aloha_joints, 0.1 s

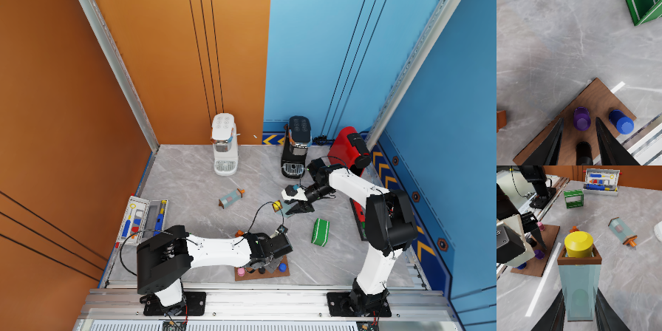R joints 16 108 78 -58 -52 -88, 299 -85 120, -19 77 -61, 97 25 1, 36. L joints -71 95 54 -27 -12 -29, 152 -16 38, 32 -26 -91, -64 -77 0, 45. Camera -123 59 877, 64 1 -76, 1 -100 0
[-1.239, 1.657, 0.942, -0.474, -0.218, -0.510, 0.47, 0.271, 1.884, 1.365, -1.009, -0.915, -1.534, 0.38]

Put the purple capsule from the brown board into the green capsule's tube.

[-1.238, 1.664, 0.933, -0.447, -0.215, -0.510, 0.47, 0.271, 1.884, 1.365, -1.009, -0.915, -1.534, 0.00]
